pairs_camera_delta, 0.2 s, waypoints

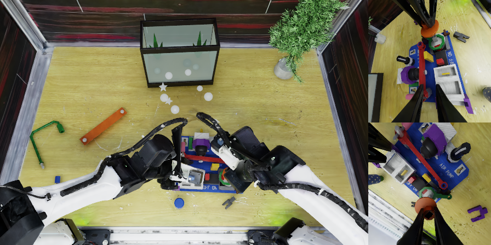R 144 147 757, -18 25 95, 71 -63 31, 20. L 13 134 784, 69 10 72, -16 99 2, 22. Camera 857, 1 -42 -91

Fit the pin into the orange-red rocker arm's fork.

R: position x=+1 y=+3 z=+6 rotation rx=+0.1 ry=+0.5 rz=+0.2 grip=-5 | L: position x=-1 y=+2 z=+2 rotation rx=-0.2 ry=-0.4 rz=+0.1 grip=-2
